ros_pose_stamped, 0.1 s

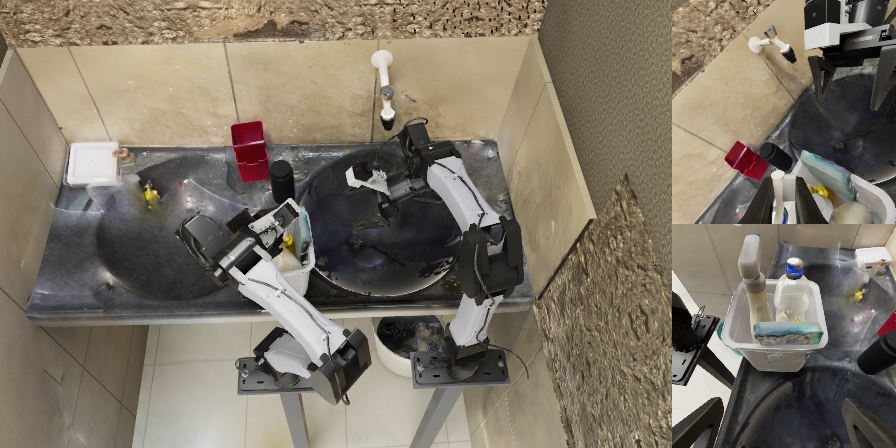R 276 35 240, -10 86 -50, 99 12 1, 86. L 204 183 332, 81 -50 -30, -58 -62 -53, 16. Camera -437 95 1290, 54 -2 -84, -4 -100 0
right_pose: {position: {x: 0.2761, y: 0.0354, z: 0.2400}, orientation: {x: -0.572, y: -0.650, z: -0.335, w: 0.370}}
right_gripper: {position: 0.0856}
left_pose: {position: {x: 0.2040, y: 0.1828, z: 0.3322}, orientation: {x: -0.679, y: 0.436, z: -0.591, w: 0.008}}
left_gripper: {position: 0.0160}

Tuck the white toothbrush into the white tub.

right_pose: {position: {x: 0.2759, y: 0.0353, z: 0.2398}, orientation: {x: -0.573, y: -0.650, z: -0.335, w: 0.370}}
right_gripper: {position: 0.0859}
left_pose: {position: {x: 0.1884, y: 0.1528, z: 0.3271}, orientation: {x: -0.633, y: 0.463, z: -0.620, w: -0.001}}
left_gripper: {position: 0.0095}
